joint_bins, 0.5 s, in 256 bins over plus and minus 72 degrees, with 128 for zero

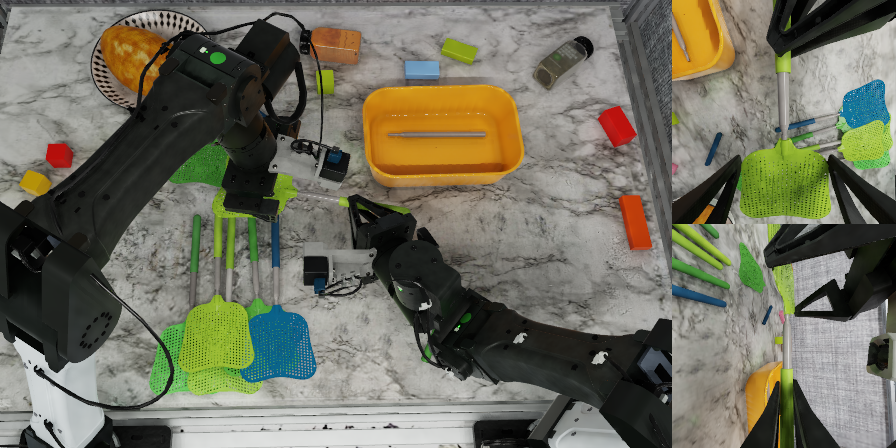R joints 48 85 25 42 20 -72, 304 -47 139, 85 44 -28, 34 -5 94, 12. L joints -31 118 110 -78 13 71, 331 57 147, -6 -23 -97, -97 22 1, 88. Camera 6 -4 850, 36 -2 -93, -2 -100 2

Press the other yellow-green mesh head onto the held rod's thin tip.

127 128 127 127 139 129 0 130 128 128 127 117 126 132
